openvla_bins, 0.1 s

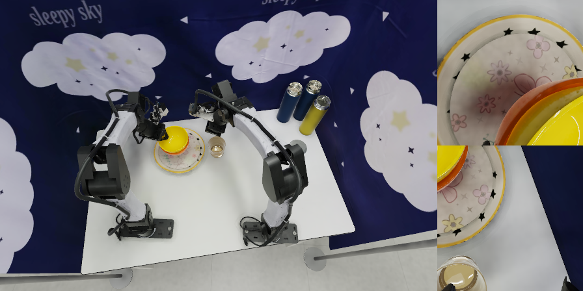R -31 -91 917, -41 8 91, 23 -95 19, 71. L -222 -36 962, 38 25 89, 89 16 -42, 15. Camera 937, 0 -47 -88

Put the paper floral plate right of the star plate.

128 128 128 128 128 128 195 122 127 124 130 127 125 32
